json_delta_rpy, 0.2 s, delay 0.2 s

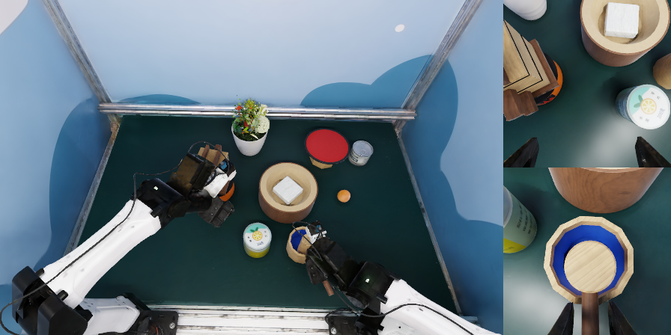R 177 -168 85, 53 21 -82, 37 -93 0, 32. L 283 101 198, 42 -35 -84, -65 -76 0, 85. Camera -80 7 901, 56 1 -83, 3 -100 1

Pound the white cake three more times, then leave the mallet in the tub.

{"right": {"grip": 0.00}, "left": {"grip": 0.92}}
